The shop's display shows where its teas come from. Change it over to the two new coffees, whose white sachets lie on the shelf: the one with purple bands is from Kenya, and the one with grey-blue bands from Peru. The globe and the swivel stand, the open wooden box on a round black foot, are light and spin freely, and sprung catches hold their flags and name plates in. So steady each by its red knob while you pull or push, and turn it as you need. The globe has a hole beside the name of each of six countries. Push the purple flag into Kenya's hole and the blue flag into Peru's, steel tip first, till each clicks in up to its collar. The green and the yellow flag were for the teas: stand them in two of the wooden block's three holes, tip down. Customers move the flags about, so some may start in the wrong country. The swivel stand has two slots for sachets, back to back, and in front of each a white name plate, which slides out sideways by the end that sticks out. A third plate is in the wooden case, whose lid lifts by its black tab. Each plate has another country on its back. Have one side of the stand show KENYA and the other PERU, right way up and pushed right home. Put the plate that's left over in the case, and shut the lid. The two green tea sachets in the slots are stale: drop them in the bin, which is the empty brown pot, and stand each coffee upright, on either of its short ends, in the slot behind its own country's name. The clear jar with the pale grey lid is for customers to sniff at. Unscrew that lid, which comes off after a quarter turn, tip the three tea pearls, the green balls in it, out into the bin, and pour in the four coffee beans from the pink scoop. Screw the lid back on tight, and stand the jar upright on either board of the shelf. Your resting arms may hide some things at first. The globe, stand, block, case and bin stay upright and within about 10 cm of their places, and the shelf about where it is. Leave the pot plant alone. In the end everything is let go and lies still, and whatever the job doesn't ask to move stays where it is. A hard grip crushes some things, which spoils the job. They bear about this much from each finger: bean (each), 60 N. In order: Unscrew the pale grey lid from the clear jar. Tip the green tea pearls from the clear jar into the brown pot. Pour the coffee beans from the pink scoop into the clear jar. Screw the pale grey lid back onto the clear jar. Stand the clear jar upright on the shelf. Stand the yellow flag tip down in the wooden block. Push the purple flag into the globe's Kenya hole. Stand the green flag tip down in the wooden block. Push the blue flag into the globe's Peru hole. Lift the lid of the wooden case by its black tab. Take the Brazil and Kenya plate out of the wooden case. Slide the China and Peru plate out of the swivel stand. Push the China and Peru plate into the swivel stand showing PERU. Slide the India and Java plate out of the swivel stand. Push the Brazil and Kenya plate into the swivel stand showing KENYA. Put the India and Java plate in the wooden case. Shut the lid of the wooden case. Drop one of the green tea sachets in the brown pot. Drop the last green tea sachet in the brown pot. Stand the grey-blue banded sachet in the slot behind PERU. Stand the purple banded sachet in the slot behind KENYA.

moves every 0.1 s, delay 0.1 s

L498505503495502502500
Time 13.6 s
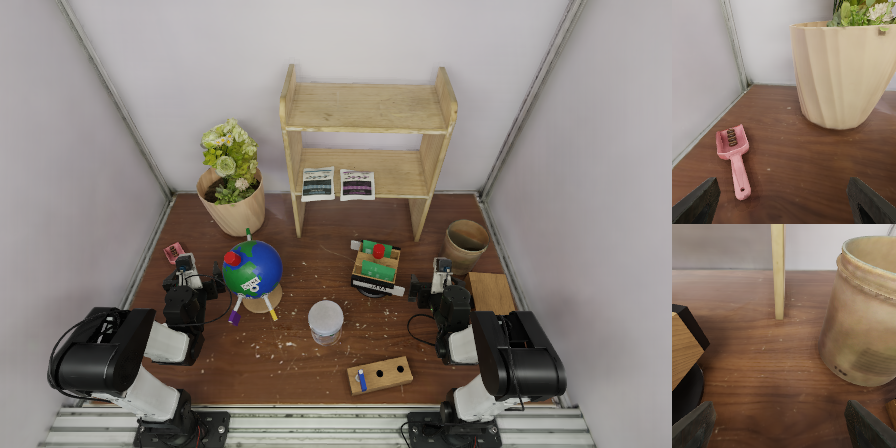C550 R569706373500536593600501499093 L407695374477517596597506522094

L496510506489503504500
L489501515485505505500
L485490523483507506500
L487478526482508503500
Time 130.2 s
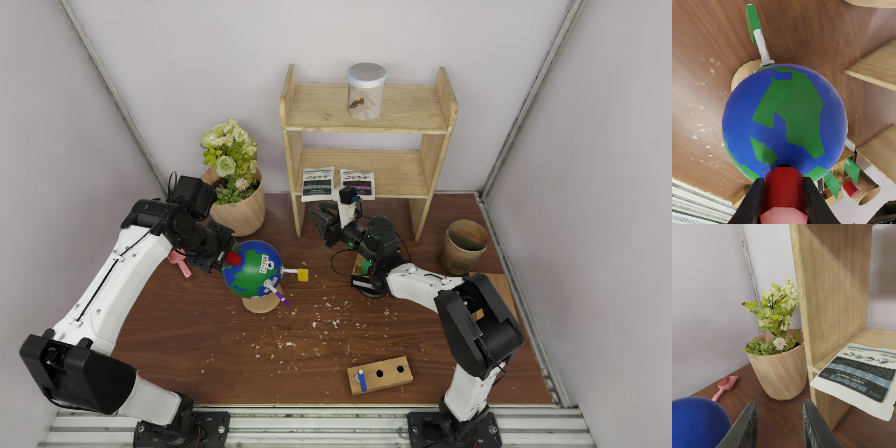C550 R488654389423493563561518577031 L441664360525593528544463582028

R492531467500479498500
R493529466501480497500
R495530464502480497500
R497531467501483496500
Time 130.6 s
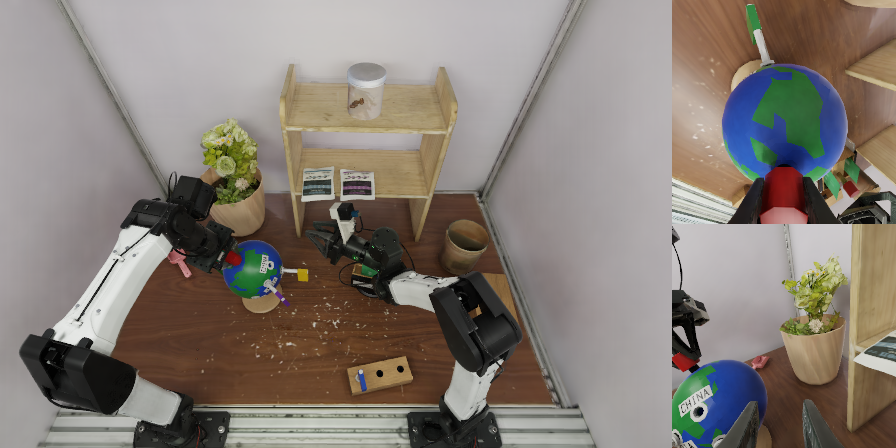C550 R485661379410494544542517589031 L441664360525593528544463582028

R498537467502483495500
R499538468504483495500
R500539470505484494500
R502539476505487494500
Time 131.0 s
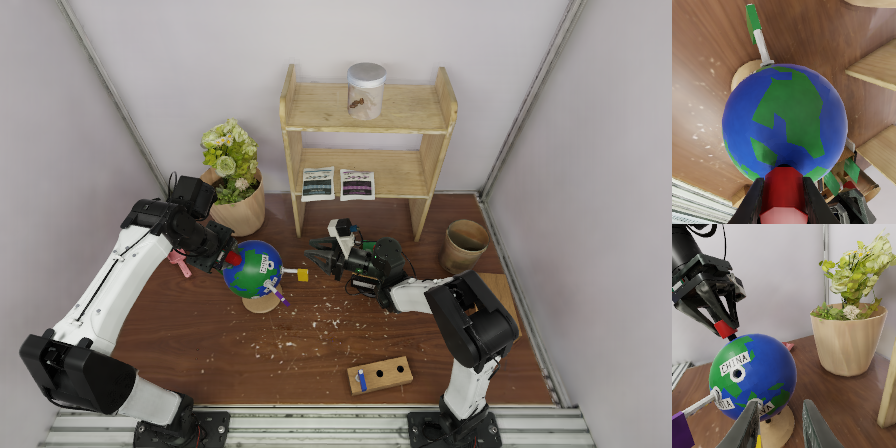C550 R484668369404496527526514595031 L441664360525593528544463582028

R503534482506490495500
R504532487505492496500
R505531489504494496500
R505528491503495496500
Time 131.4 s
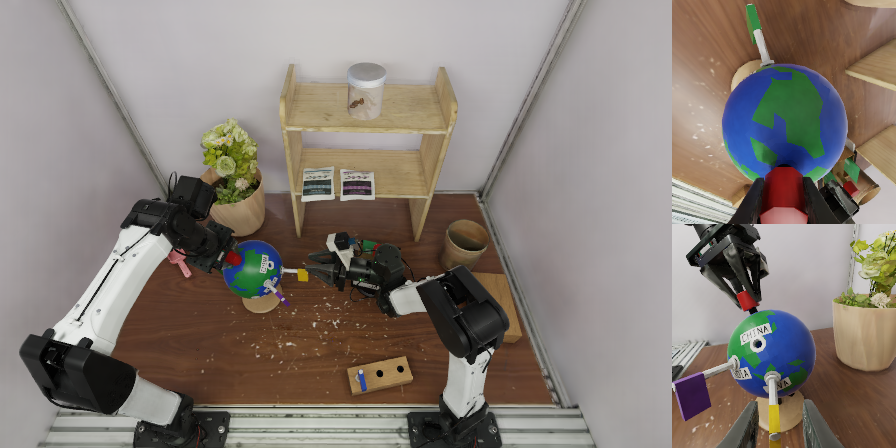C550 R484675364401498516516508598031 L441664360525593528544463582028

R505524492502496496500
R504523495501498497500
R504524497499499497500
R505526498498500497500
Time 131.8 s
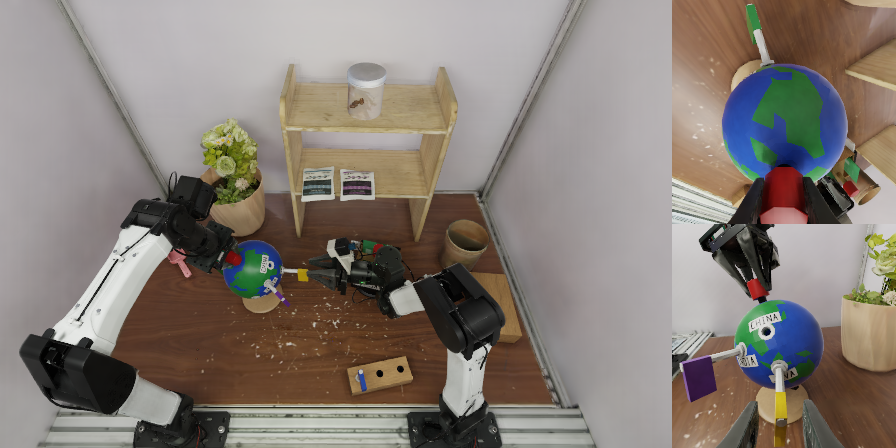C550 R484678362401499512512504599031 L441664360526593528544463582028

R505526499497500496500
R505523499497501497500
R505520499497501497500
R504519498497501497500
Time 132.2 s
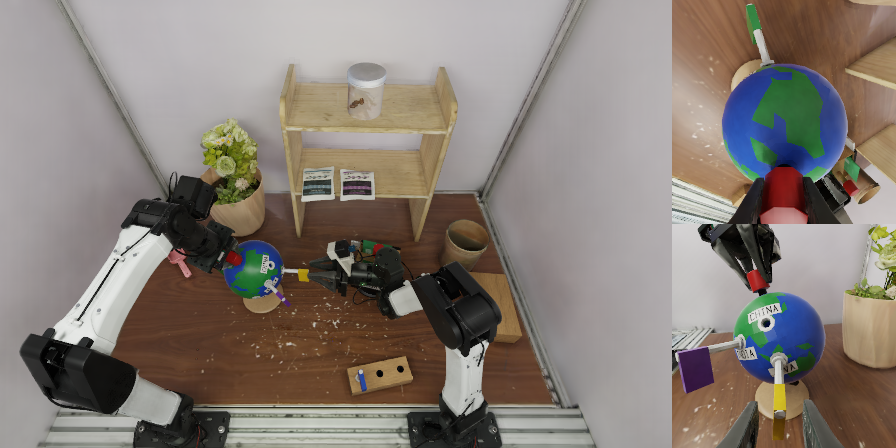C550 R484680362401500511511504599031 L442664360526593527544463582028

R504518498497501497500
R504518498497501497500
R504518498496501498500
R503516499496501498500
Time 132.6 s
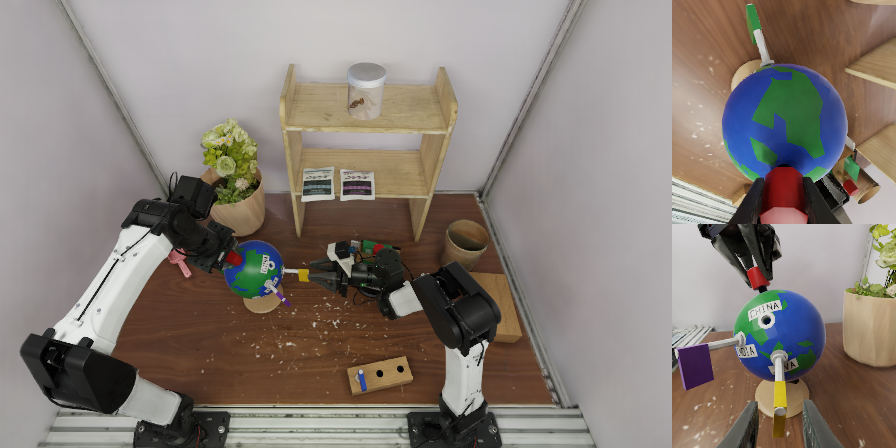C550 R485682362401501511511504599031 L442664360526593527544463582028

R502510500
R501502501
hold
hold
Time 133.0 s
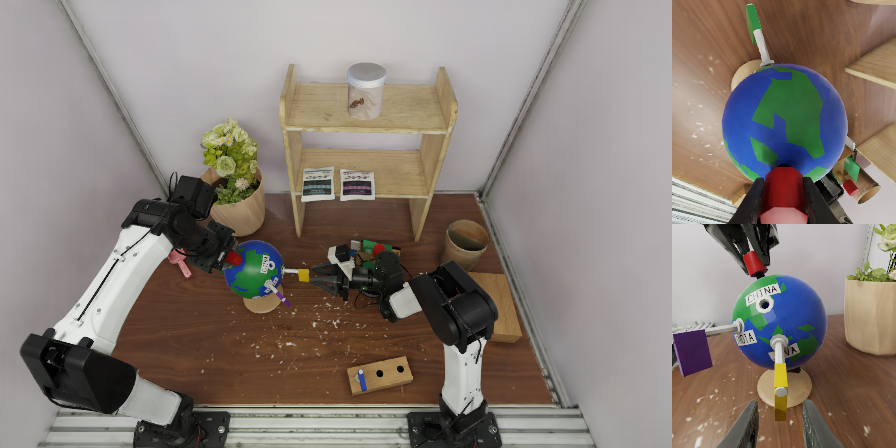C550 R485685362401503511512507599031 L442664360526593527544463582028

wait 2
R495499500499498500500
R490499499498497499500
R486499500498497499500
R485498501498497499500
R484499500498497499500
R484500500498497499500
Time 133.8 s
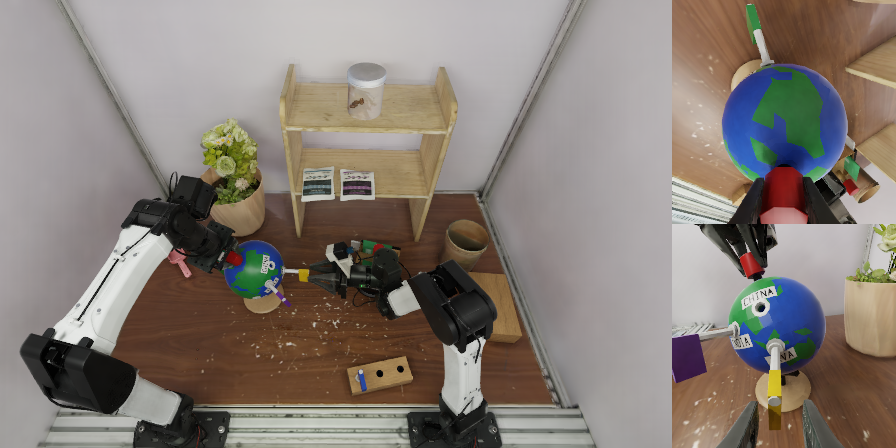C550 R484685363401503511511508599031 L442664360526593527544463582028

R487500500
R488500500
R487499499500498500500
R487498499
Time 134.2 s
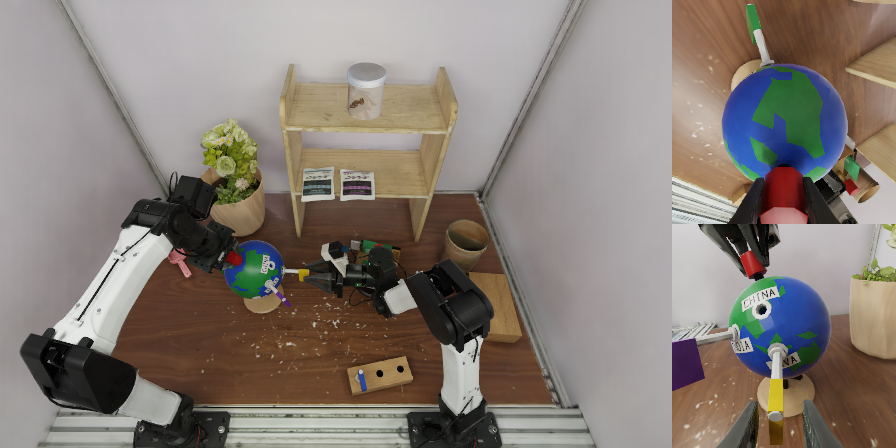C550 R481685363400504509509508599031 L442664360526593527544463582028

R489498499
R492498500
R493498501
R494498501
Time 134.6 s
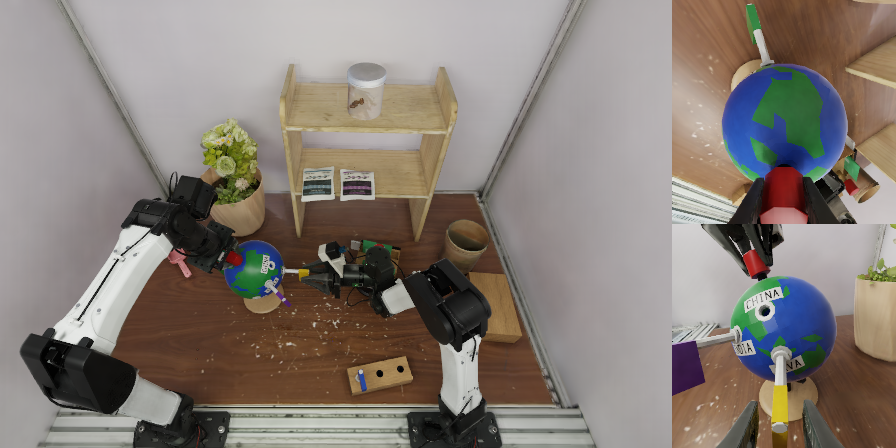C550 R480685362400504507508508599031 L442664360526593527544463582028

R494498501
R495499501
R497500500
hold
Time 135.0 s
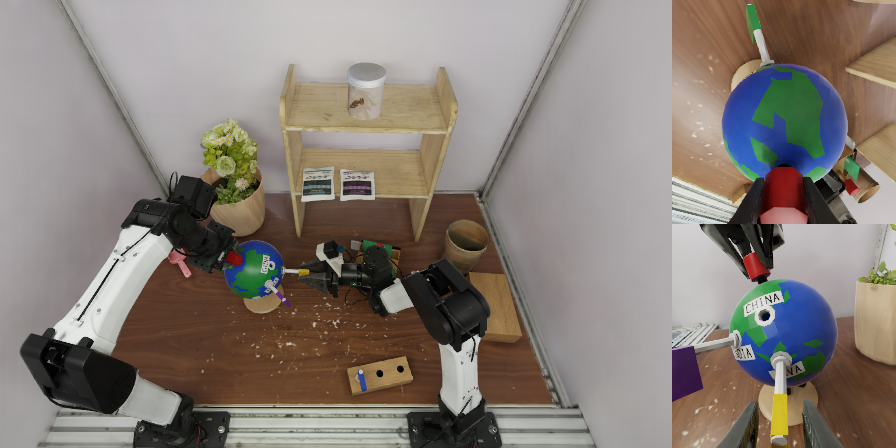C550 R478684362400504507507508599031 L442664360526593527544463582028

hold
hold
hold
hold
R500500500500500500469
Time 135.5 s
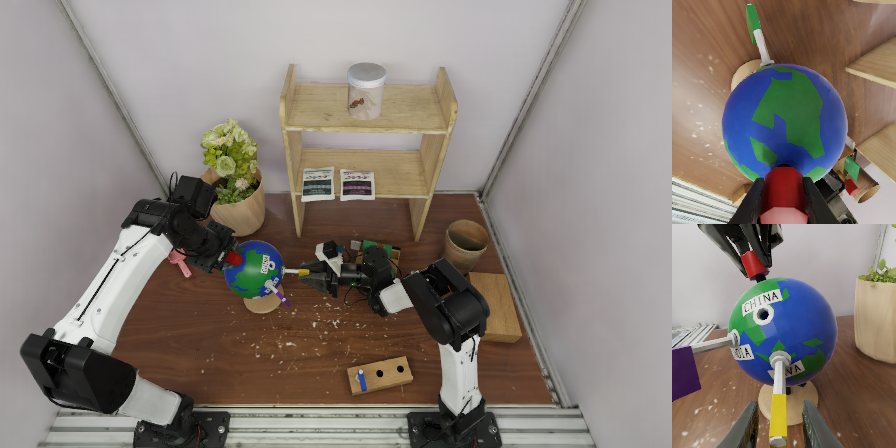C550 R478685362400504507508508599031 L442664360526593527544463582028

R500500500500500500469
R500500500500500500488
R500500500500500500491
R500499500500500500491
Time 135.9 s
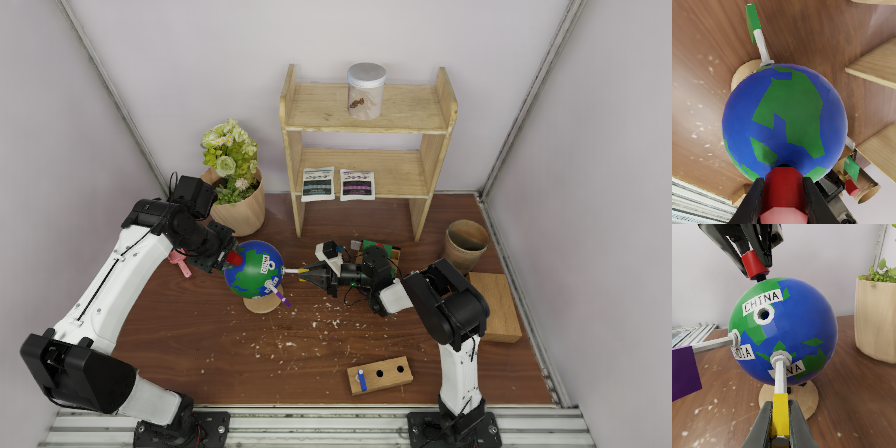C550 R478685362400504507508508599009 L442664360526593527544463582028

R500500500500500500491
R503500502 L490509493495498505490
R505500505500501500491 L481518486490496509490
R507500506500502500491 L477523482487496512490
R508500506 L474529478484495514490
R508500506 L475526481486495513490
R510500507500502500491 L475524484488495513490
R511500507 L476523485489495512490
R513500508500503500491 L476522485489495512490
R514500507 L476522485489495512490
R516500507 L476522486489495512490
R519500504500502500491 L478525483486496512490
R520499501500501500491 L479527480484497512490
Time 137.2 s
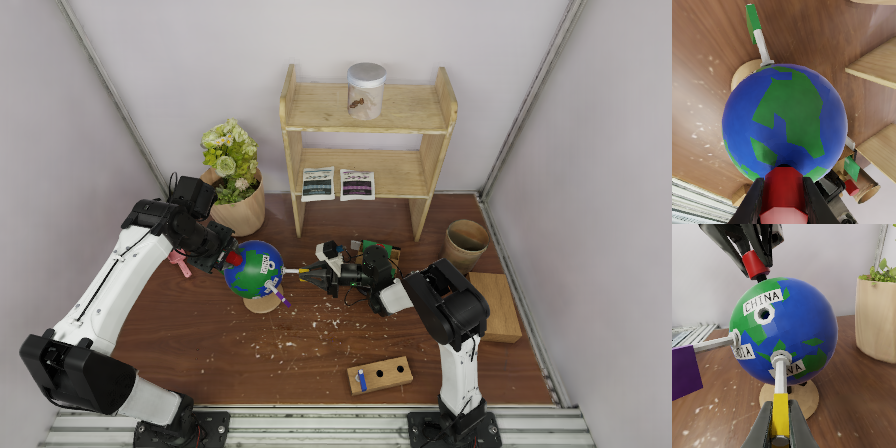C550 R478685362400504507507508599009 L442664360526592528544463582028

R522499500 L484523483487498509490
R520498498500500500491 L488519487490498507490
R518499498 L491516490492499506490
R515498497 L493514491493499504490
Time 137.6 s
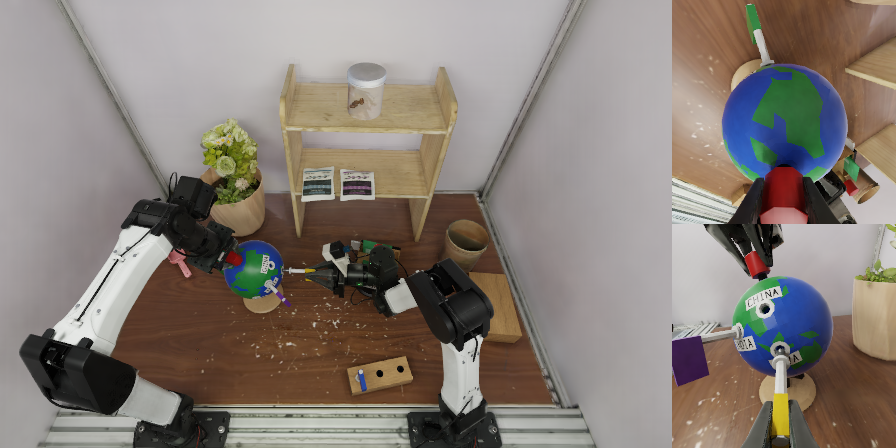C550 R483685363400504507507508599009 L442664360526592528543463582028

R512497496 L494514492493499504490
R511495496 L495511493494500503490
R511492496 L497509494495500502490
R512491496 L499506495496500502490
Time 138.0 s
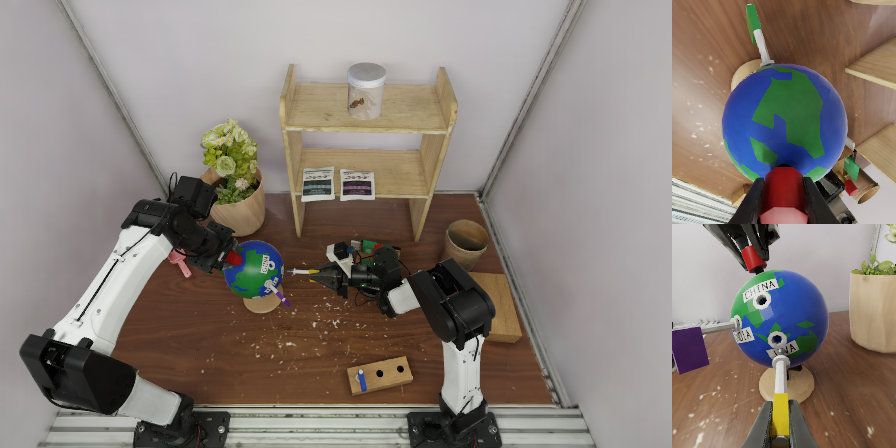C550 R485687363400505508508509599009 L442664360526592528543463582028

R512491495 L500504496498501501490
R511490495 L500503497
R509490495 L499503497
R508490495 L499503497
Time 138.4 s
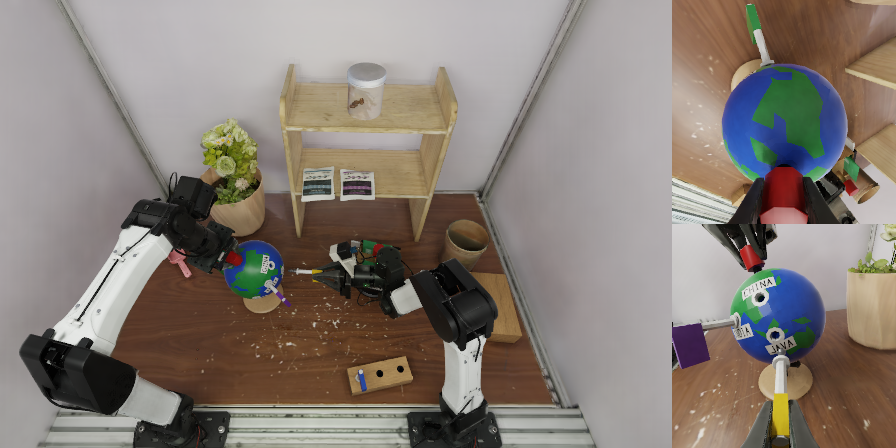C550 R487687363400505508509510599009 L442664360526592528543463582028

R507490495 L499503497
R506490495 L499503497
R506490495 L499503497
R506490496 L499503497
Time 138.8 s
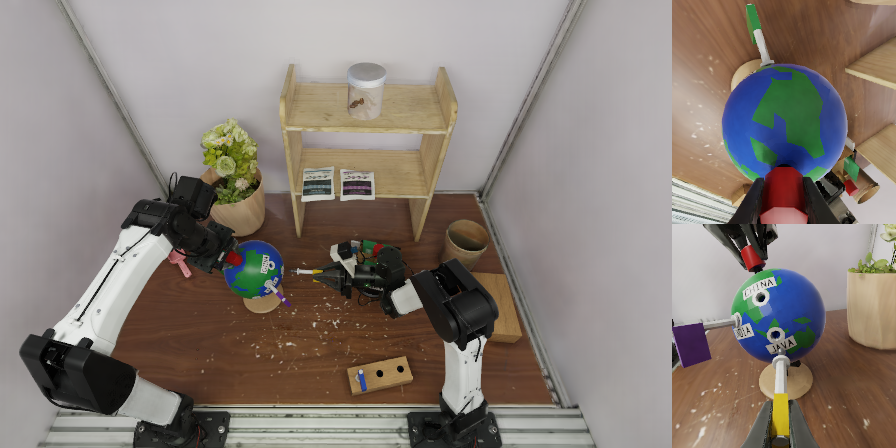C550 R487687363400505508509510599009 L442664360526592528543463582028

R505491497 L499503497
R503495498 L499503497
R501498498 L499503497
L499503497
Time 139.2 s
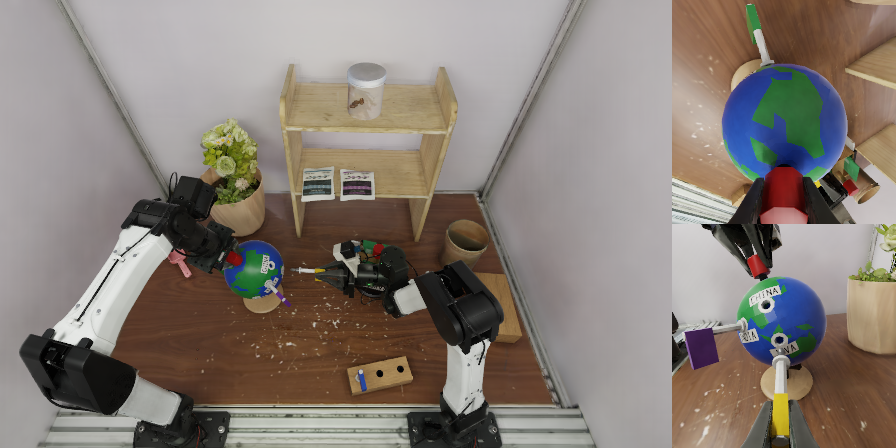C550 R488684362400504507508508599009 L442664360526593528544463582028

L499503497
L499503497
L499503497
R501505497495501497491 L499503497
R502510493490502493491 L499502497
R505512489487503490491 L499502497
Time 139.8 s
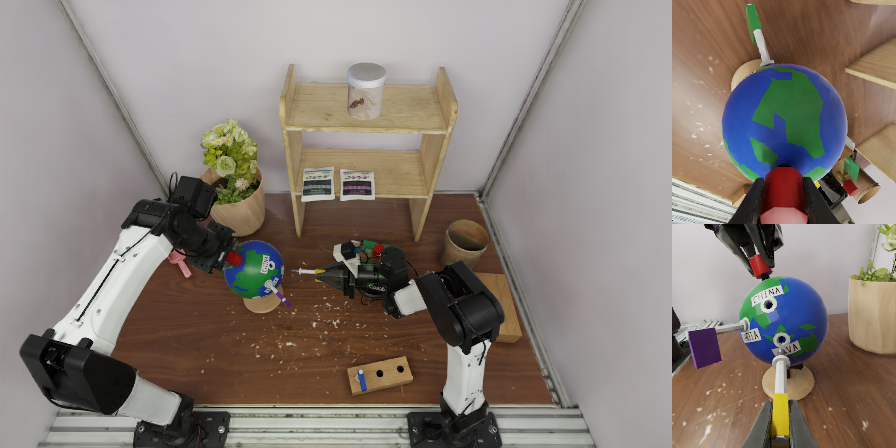C550 R489684361400505507507509599009 L442664360526593528544463582028

R507514488486504489491 L499502498
R508517488485505488491 L499502498
R509520488484506487491 L499502498
R514521483482507484491 L500502498
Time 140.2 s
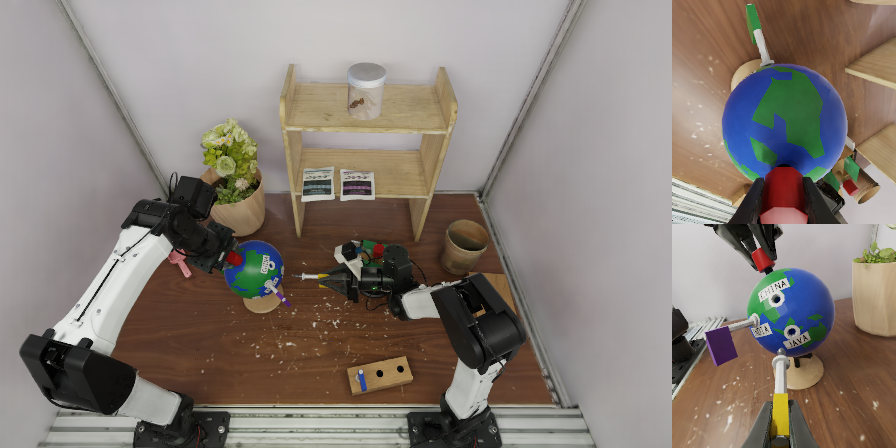C550 R491683357401513509511518598009 L442664360526593528544463582028

R519520477480509481491 L500502499
R524520472480510478491 L499502499
R527522470479511476491 L499502499
R529527469479511474491 L499502498
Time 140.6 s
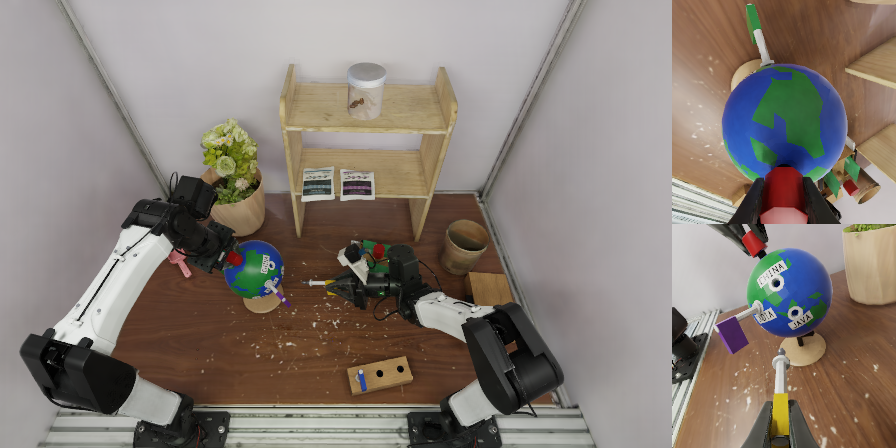C550 R497682351405527515523528593009 L442664360526593528544463582028

R531530466478512472491 L499502498
R533528465479511472491 L499502499
R534522465481511472491 L499502499
R536517466484510471491 L499502498
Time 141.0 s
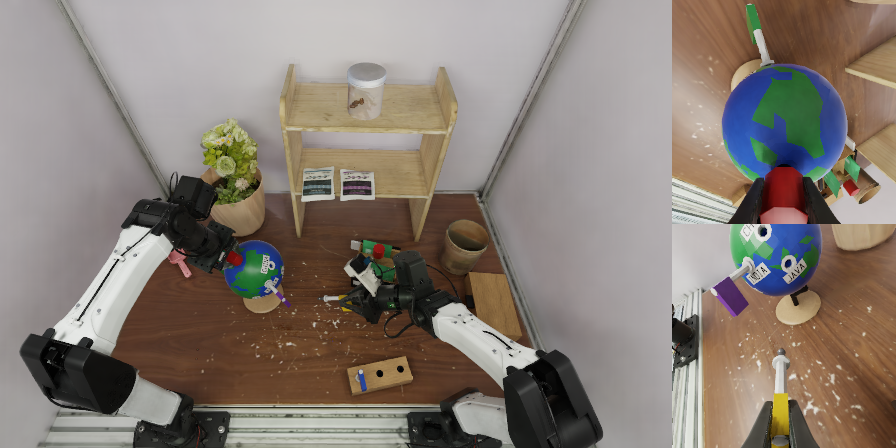C550 R506685342415549520540535584009 L442664360526593528544463582028

R537515464485510471491 L500502499
R540514462487509470491 L500502499
R542514461487509470491 L499502499
R533512472490506476491 L499502499
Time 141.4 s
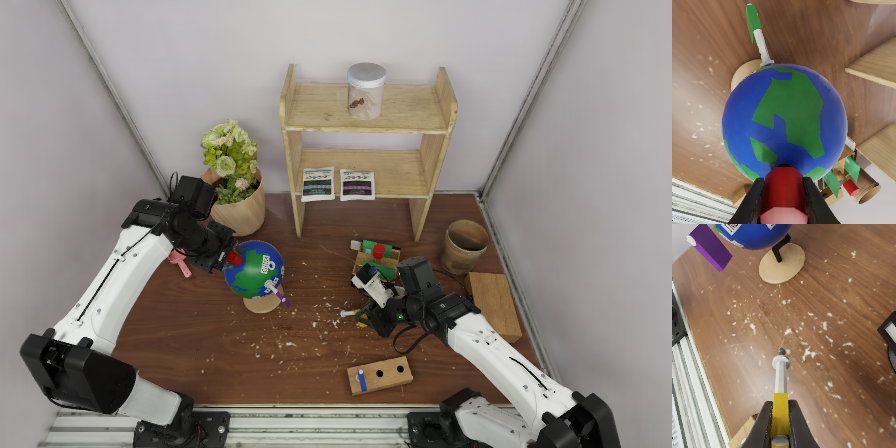C550 R515686333431569521556532576009 L442664360526593528544463582028

R534511472490506476491 L500502499
R537509470490506475491 L500502498
R530506474492504480491 L500502499
R533503473493504479491 L499502499
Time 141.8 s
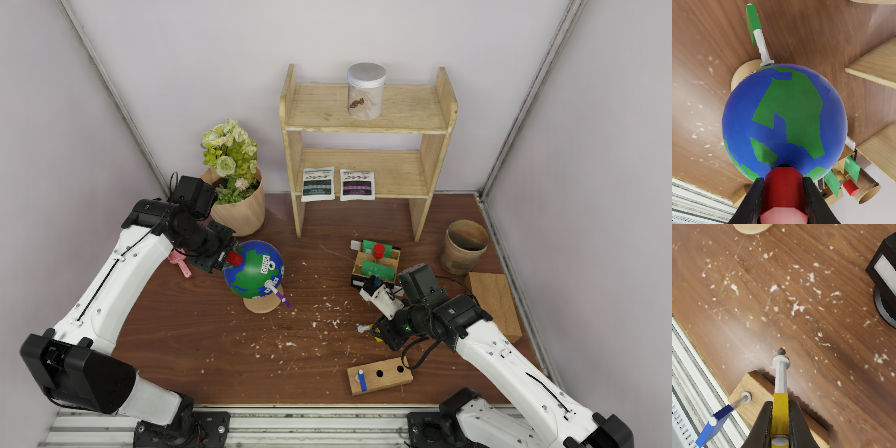C550 R524688325448583520566524571009 L442664360526593528544463582028

R537504471493505477491 L500501499
R531503475493504480491 L500502499
R532502476494503480491 L500501499
R531504478494503481491 L499501499
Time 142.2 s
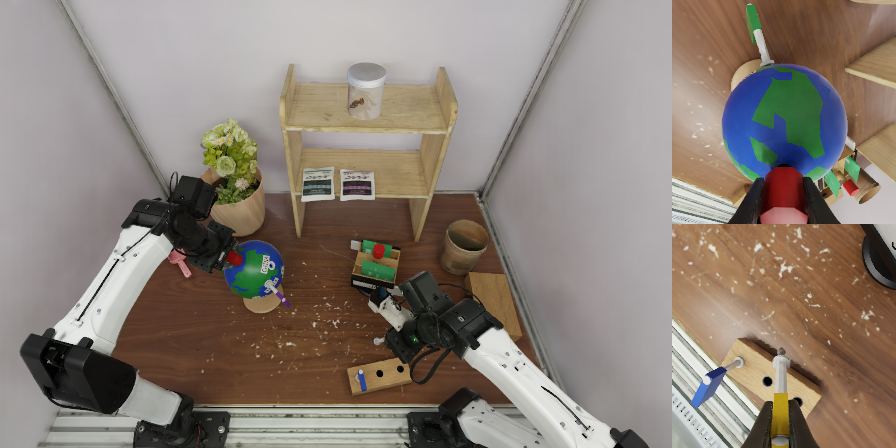C550 R532688318463591518572516568009 L442664360526593528544463582028

R530503478494502481491 L500502499
R524502482495502485491 L500501498
R520502485496501486491 L500501498
R518504487496500487491
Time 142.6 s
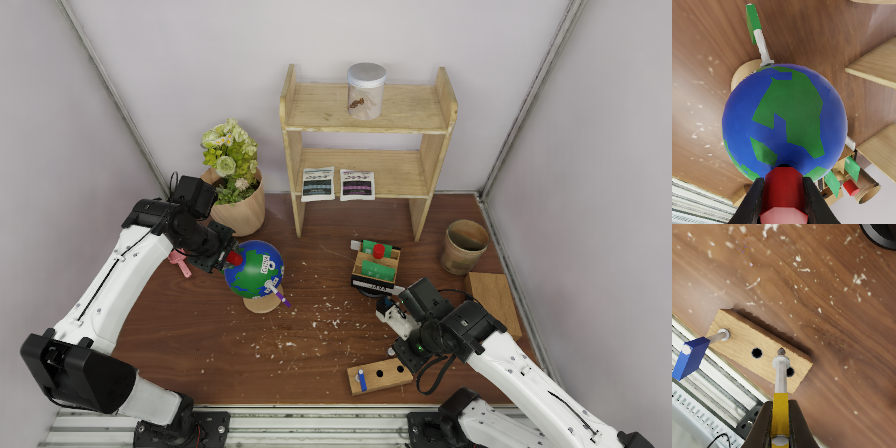C550 R538690313476596515575508566009 L442664360526593528544463582028

R517504488496500488491
R516504489496500489491
R515504489496500490491
R512506490496499491491
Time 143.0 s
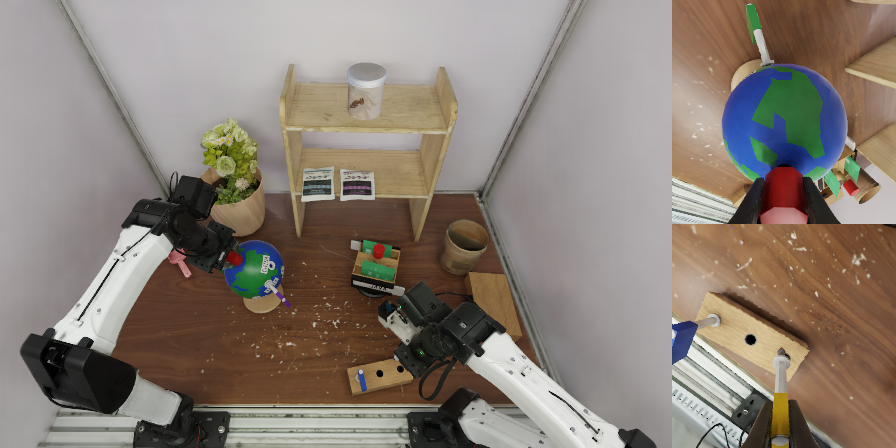C550 R541691311482597514575504566009 L442664360526593528544463582028

R509508491496499491491
R508510492495498492491
R508509492495499492491
R508507494496500494491
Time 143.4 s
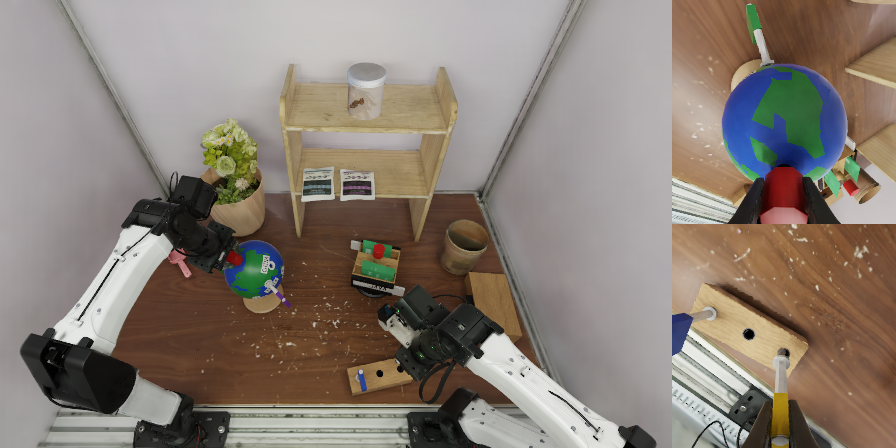C550 R542692310485598513574503567009 L442664360526593528544463582028

R507505495497500494491
R507505494497499494491
R507504495497499494491
R507504495497499495491
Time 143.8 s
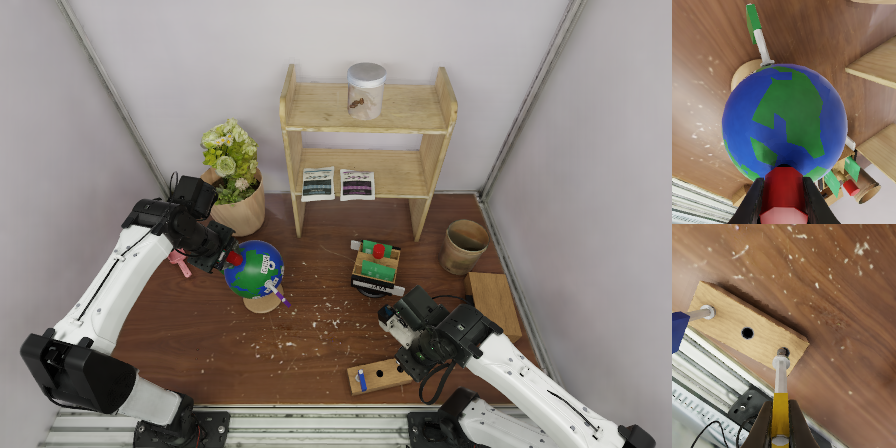C550 R542692310486598513575502567009 L442664360526593528544463582028

R506503495497500495491
R505503496497499496491
R503502497498499497491
R502500498
